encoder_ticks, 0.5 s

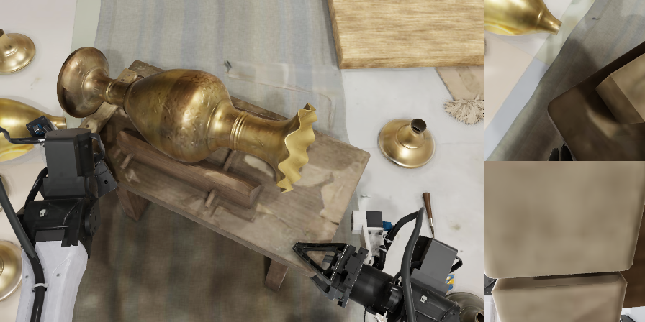R joints -28 57 41 -58 -81 19, 215 -116 244, 51 85 -14, -9 -11 -99, 33. L joints 2 77 68 -41 -13 -26, 363 246 224, 63 26 -73, 50 -85 13, 0. Camera 4 -3 970, 45 -3 -89, -1 -100 3
1725,2693,2520,1392,1121,2262,33,2075,2922,2824,1584,1896,1756,0

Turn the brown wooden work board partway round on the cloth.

1712,2689,2526,1396,1102,2275,70,2087,2779,2687,1682,1961,1623,0
